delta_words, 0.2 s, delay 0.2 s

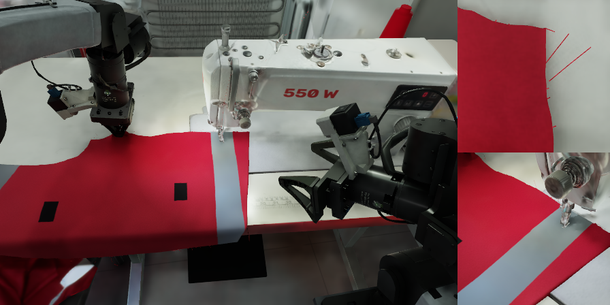R 141 389 311, -69 38 61, 66 1 75, 92. L -196 495 466, -7 100 1, -7 -2 100, 9. Camera 530, 5 76 65, 100 -6 0

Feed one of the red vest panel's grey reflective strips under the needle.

R tipaway 0 L left 6 down 13 away 4 tipnear 2 cw 1 tipleft 1 close 9
